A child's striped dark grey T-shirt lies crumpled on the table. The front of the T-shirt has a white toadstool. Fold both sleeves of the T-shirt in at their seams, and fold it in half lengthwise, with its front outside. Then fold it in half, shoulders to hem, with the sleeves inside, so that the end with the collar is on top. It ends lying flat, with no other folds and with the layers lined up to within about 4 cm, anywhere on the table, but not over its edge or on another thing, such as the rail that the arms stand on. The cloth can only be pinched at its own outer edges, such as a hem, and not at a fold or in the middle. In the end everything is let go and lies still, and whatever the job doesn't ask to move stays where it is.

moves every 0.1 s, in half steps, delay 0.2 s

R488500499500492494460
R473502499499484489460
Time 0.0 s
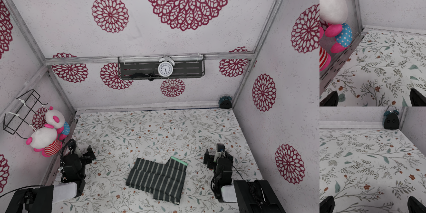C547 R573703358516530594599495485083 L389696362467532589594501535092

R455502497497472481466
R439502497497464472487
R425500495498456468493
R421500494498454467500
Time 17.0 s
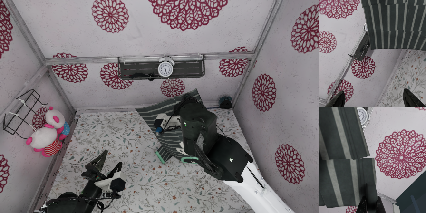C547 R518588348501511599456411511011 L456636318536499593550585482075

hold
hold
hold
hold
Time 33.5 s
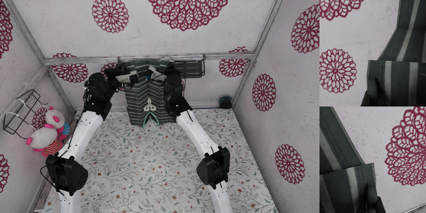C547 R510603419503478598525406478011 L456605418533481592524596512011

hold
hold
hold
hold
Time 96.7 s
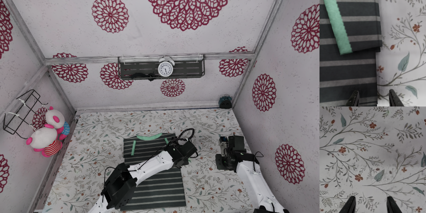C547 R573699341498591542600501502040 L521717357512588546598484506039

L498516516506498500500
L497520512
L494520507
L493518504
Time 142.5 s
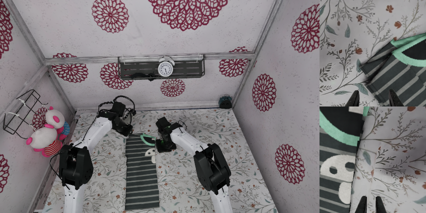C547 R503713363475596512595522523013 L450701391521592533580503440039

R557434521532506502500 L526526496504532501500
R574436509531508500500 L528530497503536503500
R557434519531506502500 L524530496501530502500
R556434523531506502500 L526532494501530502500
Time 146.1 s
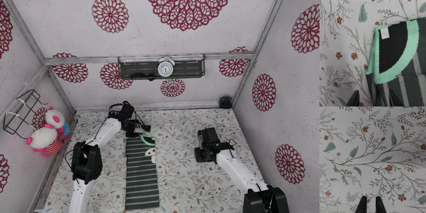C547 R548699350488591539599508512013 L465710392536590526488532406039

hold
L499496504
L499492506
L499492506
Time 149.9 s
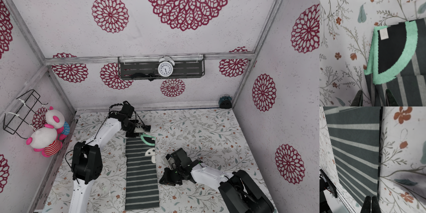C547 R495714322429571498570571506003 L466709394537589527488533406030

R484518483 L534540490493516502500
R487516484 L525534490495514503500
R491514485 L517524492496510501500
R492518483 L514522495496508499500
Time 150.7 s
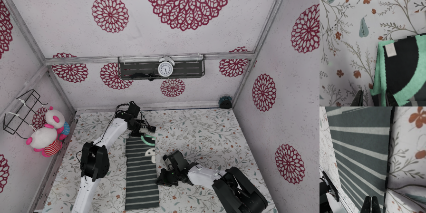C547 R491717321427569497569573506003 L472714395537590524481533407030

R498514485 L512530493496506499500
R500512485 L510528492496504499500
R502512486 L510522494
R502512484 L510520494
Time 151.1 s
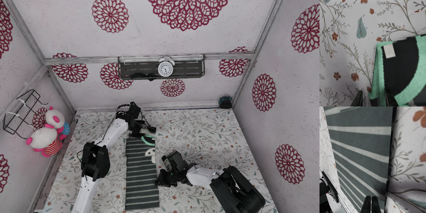C547 R490718321427569497568573506003 L473716395537590523480532407030

R502514484 L508520494
R502510486 L508520494
R500504494 L503518495
L501514494
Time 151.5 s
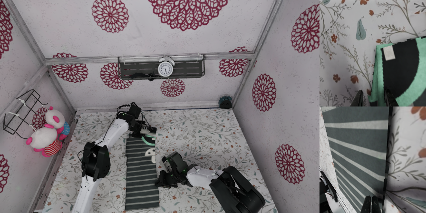C547 R490719319428569496569572506003 L474716395538589523480532408030

L499508498
L499504498
L497504495
L497504495
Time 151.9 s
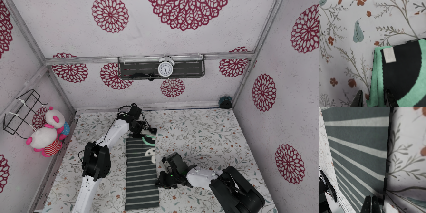C547 R490719319427569497568573506003 L474718395539589522479532408030

L497504495
L497502495
L495502495
L497506495498500501470
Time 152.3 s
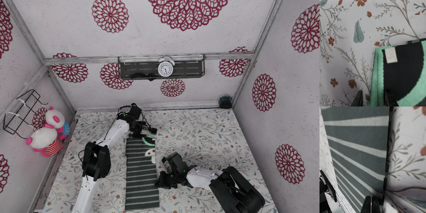C547 R490719319427569497568573506003 L474718395539589523479533408030

L497508495498500501470
L498504500500500502488
L498502500500500502489
L496502499500500502489
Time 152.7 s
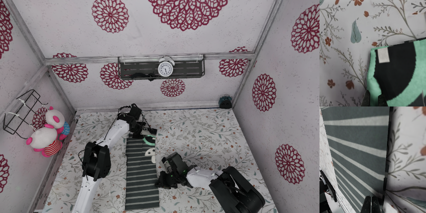C547 R490719319427569497568573506003 L474718394539589522479532408011

L496502499500500502489
L498502500
L496502499
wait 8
R500504500 L499476496507498506490
R500508500 L498448491514498510490
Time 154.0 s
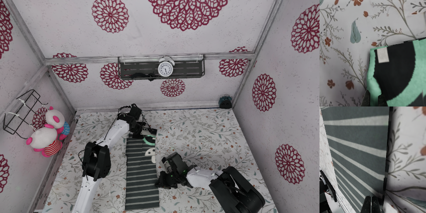C547 R490719319427569497568573506003 L474718394539590522478532408011

R500508500 L499420487520496511490
R500506500 L502390486528496513490
R500506500 L504366493532496510490
R500506502 L507376504532496504490
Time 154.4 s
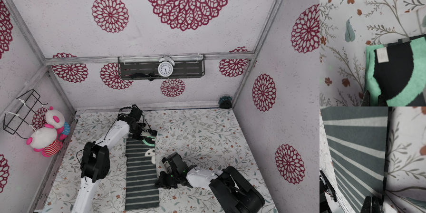C547 R490720319427569496568573506003 L473717391532592524476532408011

R500506502 L510370501532496502490
R502506500 L507370489532492502490
R502504499 L507362479532490504490
R503504497 L514352470534490503490
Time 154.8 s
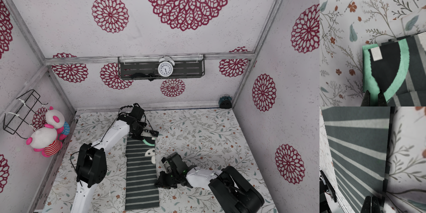C547 R490720320427568497568573507003 L472708387525592529474536410011

R503504497 L517348465535488501490
R503504497 L511358455531486500490
R503504497 L506386475526488496490
R503504497 L505392472524488496490
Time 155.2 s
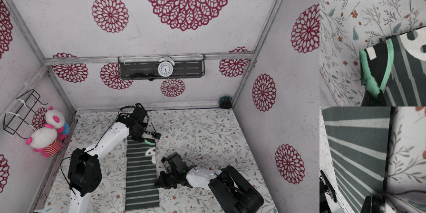C547 R490720320427568497568573507003 L475694377518591538473542413011

R502504499 L505394466524486496490
R502504499 L504388452523484498490
R502504499 L506392467524488496490
R502504499 L510396459531490493490
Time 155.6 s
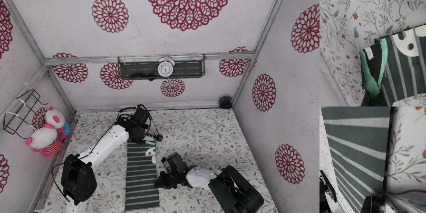C547 R490720319427568497568573507003 L474688371512590541474543413011

R502504499 L505410450537488493490
R502504499 L504414435541488492490
L512404435551488488490
L521400443556488483490
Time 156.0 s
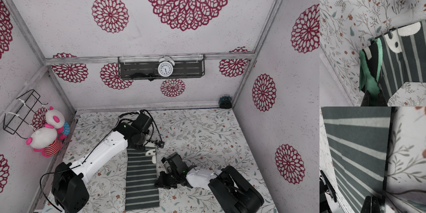C547 R490720319427568497568573507003 L474685359506589545473545415011

L520406447558486482490
L514416477549486479490
L514422477549486477490
L514424469551486478490
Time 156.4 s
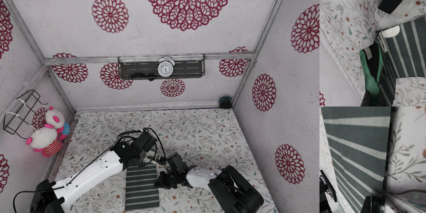C547 R490720319427568496568573507003 L477681344504580560470558424011

L513428448553486478490
L520434437553486476490
L517442442553484472490
L511456447549480469490
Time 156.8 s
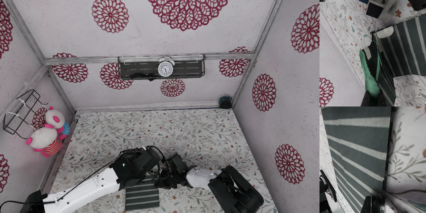C547 R490720319427568496568573507003 L477681334503571570468567433011

L507450473541482469490
L509452471539482467490
L512454462540482465490
L510466445543482468490
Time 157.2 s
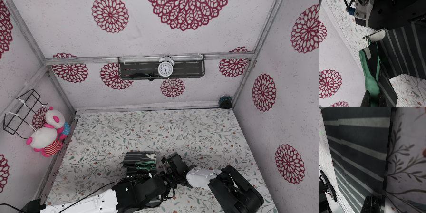C547 R490720319427568496568573507003 L478684323501559580469577444011

L512462460535484468490
L506474467533482467490
L502492468530480471490
L500514451531482475490
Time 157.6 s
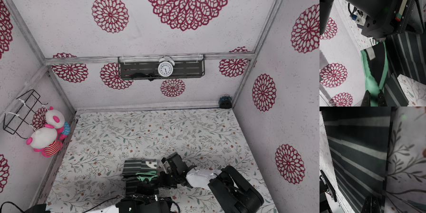C547 R490720319427568496568573507003 L480685314502549587475585453011

L503506464524486477490
R516490500 L500506469523484473490
R531480500 L500510469524482469490
R543470501 L503526457526484470490
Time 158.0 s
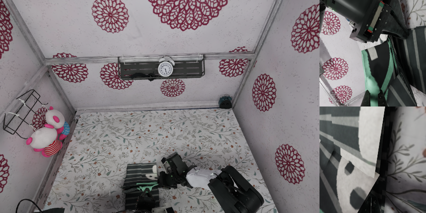C547 R490720319427568496568573507003 L480692307500543590477588458011

R534470503 L508510467521490472490
R542458513508500500500 L510504478517488467490
R550446523515498498500 L514500485512488462490
R558436533519500497500 L519512484509490465490
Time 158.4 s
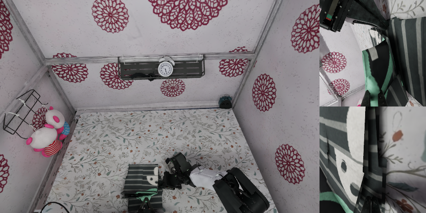C547 R497720318430571494571570503003 L479701300496537593481591463011

R558430546526500494500 L516514486507492471490
R552422557534498494500 L515506489505494472490
R547420566538498495500 L517498492503494472490
R531426557535498499500 L518492494502496476490
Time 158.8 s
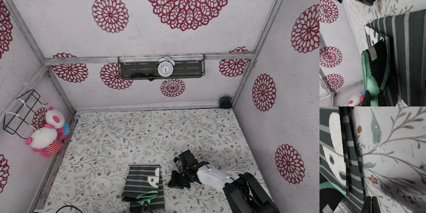C547 R509717320438578497578562501003 L479707298494535593489593464011

R524432553533496500500 L517490496503498480490
R518434550532496502500 L517486498502500484490
R517432556532498502500 L517484498502500486490
R512430557534498505500 L517484498502500486490
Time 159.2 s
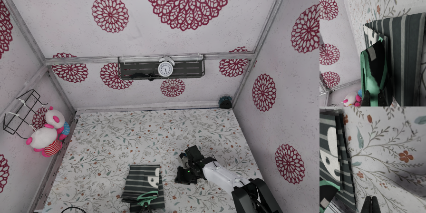C547 R517714323444583502583556504003 L479708298494535593493593465011

R505430555533498506500 L517484498502500486490
R498434549531496510500 L517484498502500486490
R496436548529498509500 L513486499502500490490
R495434550531498510500 L508488500502500492490
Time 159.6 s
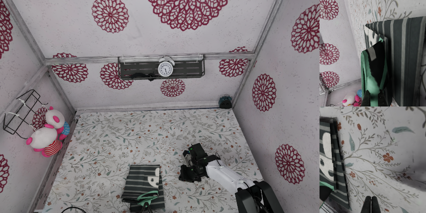C547 R522713325449586506586551506003 L480707297495535593496593465011

R497434553531498510500 L506490500501500494490
R497432553531498510500 L502492500
R493432552530498512500 L502492500
R488436548530498512500 L502492500
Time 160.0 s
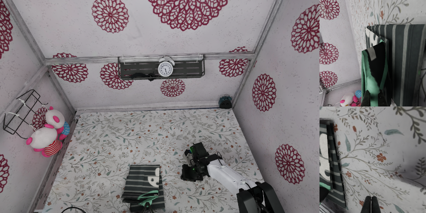C547 R524712326450587507587549507003 L481707297496535593498593464011

R484438546528498513500 L502492500
R482438545528498513500 L502494500
R481438543527498515500
R480438545527498515500
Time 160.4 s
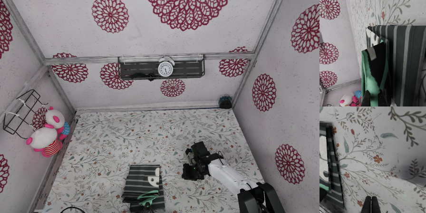C547 R525712327452587508587548507003 L482706297496535594499594465011

R481444541523498514500
R484462529517498513500
R490484514508498508500
R493498502
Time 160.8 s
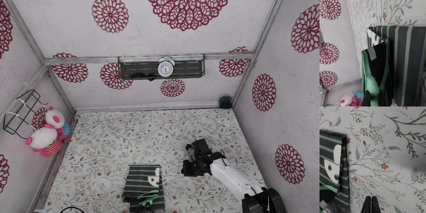C547 R523704333447583518585551513003 L482706297496535594499594465011

R497502497
R499504496
R501504496
R501506494
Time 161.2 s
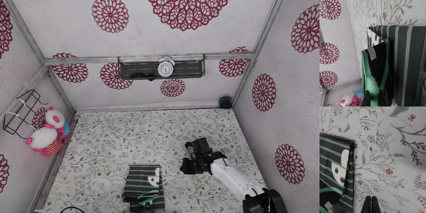C547 R522704333445582518584553515003 L482706297496535594499594465011

R501506494
R503506495
R503504497
R501504496
R501502496
R500502498
R500502498
hold
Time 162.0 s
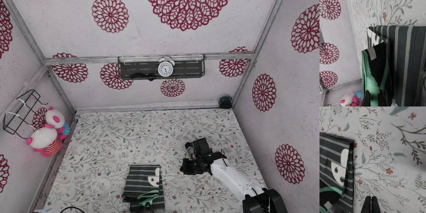C547 R522704333445582518584553514003 L482706297496535594499594465011

hold
R487514476492496498500
R475526454485494494500
R461536434479490493500
R457540427477490492500
R461544426475494492500
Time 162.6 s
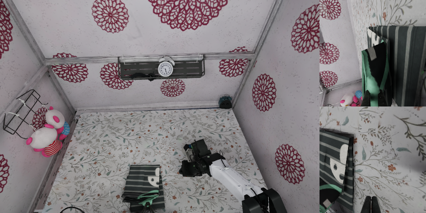C547 R518707326446583510584553516003 L482706297496535594499594465011

R475536444480498491500
R472538449480498491500
R465542450480498491500
R461550443478496490500
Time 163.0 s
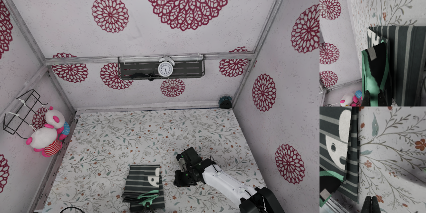C547 R513711317447585501584552515003 L482706297496535594499594465011

R461552457482500491500
R460544479491504494500
R459532498497506497500
R460520502499506498500
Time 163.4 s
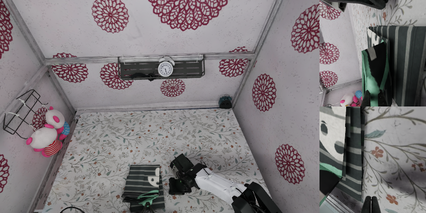C547 R507717309450586491585551514003 L482706297496535594499594465011

R463512507499506498500
R463508507501506496500
R468504511
R469500515
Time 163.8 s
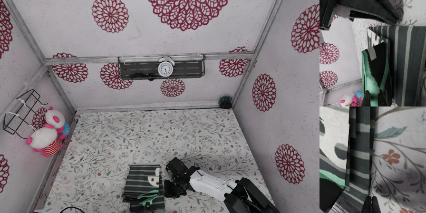C547 R502720307451586490586550512003 L482706297496535594499594465011

R471502515
R474502514
R479502511 L504500501500492500490
R482504512 L510500502500482500490
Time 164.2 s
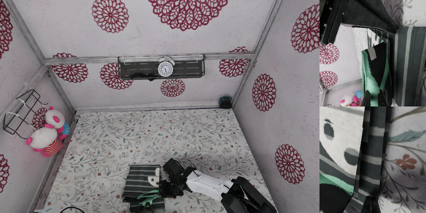C547 R498719308451586491586550512003 L482705297496535594499594465011

R484504513 L514504503500474500490
R484504513 L501516502500474506490
R487504511 L481522503498480510490
R487504509 L474518506498486510490
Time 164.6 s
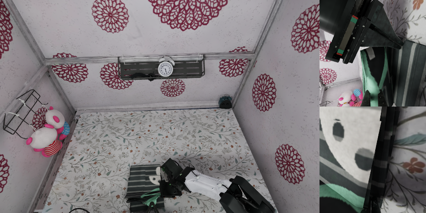C547 R497719308451587491586550511003 L487704297491534594505594466011

R487504509 L476516506498490510490
R489504510 L480518505498492508490
R492504508 L483518504496492507490
R499504506 L487518503496494507490
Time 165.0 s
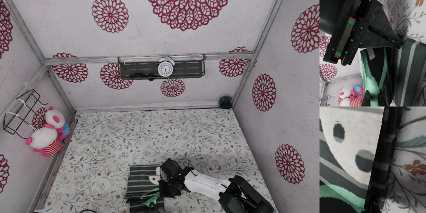C547 R496719308451587491586550512003 L486703297488533593506594467011

L491514502497496505490
L496508501
hold
hold
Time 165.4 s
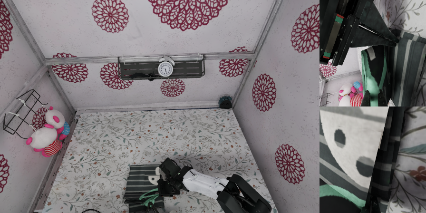C547 R496719309451587492586550512003 L484706297484535593504594466011

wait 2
R502498499
R502494499
R526474503
R550456507
R547456504
R556452514506498501500
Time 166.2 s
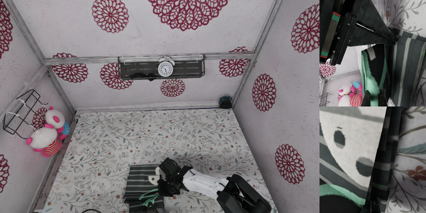C547 R499718310453588493587548510003 L484706297484535592504594465011

R559454519509498498500
R565458521511498497500
R570458532516500494500
R572460535520500493500
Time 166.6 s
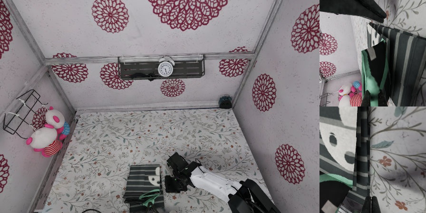C547 R507714314454589496588546509003 L484706297484535592504594465011

R573464539523500491500
R576464542523502489500 L502506500495498497490
R574464544525502490500 L504510499489498493490
R570464541523500491500 L504514499484498492490
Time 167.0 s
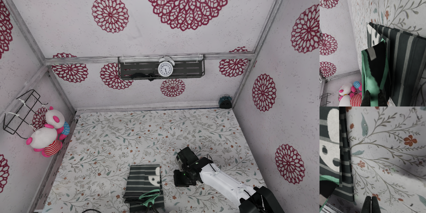C547 R520709321459591508591540510003 L484706298484535592504593465011

R551470527518498494500 L504510499486498490490
R542472523516496494500 L505506497485498488490
R534474519516496496500 L507500496483498485490
R534472519516498496500 L507498496484498483490
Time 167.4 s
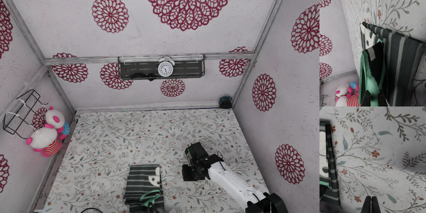C547 R527707326463592515593535511003 L484709298483540590504592460011

R532470521515500498500 L507496496486498484490
R525472517513500499500 L507496496487498486490
R518476511510498501500 L507494496491500487490
R515478508510498501500 L507492498491500487490
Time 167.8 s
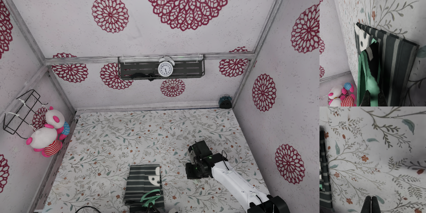C547 R532706329466592520594532512003 L485711298483546587508589454011

R515476508510498501500 L505490497493500488490
R516476510510500501500 L507490498493498488490
R517476513510500501500 L507490498493498488490
R514476510510500502500 L507490498495498488490
